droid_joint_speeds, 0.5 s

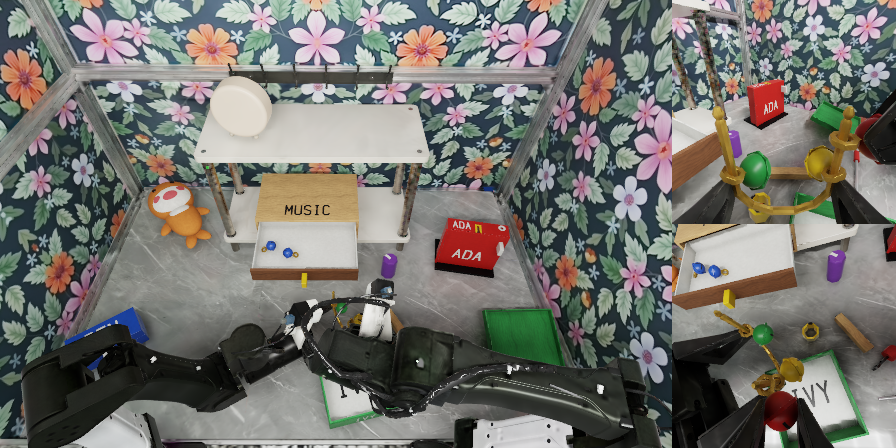R joints 77 67 65 -64 39 77, 164 -89 231, 69 16 -71, -5 -96 -26, 23. L joints -58 90 24 66 2 0, 211 -54 187, 48 -88 0, -88 -48 0, 68. Camera -130 -44 883, 64 -1 -76, 0 -100 1

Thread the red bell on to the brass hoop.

[0.00, 0.00, 0.00, 0.00, -0.01, 0.00, 0.85, 0.00, 0.00, 0.00, 0.00, 0.00, 0.00, 0.39]
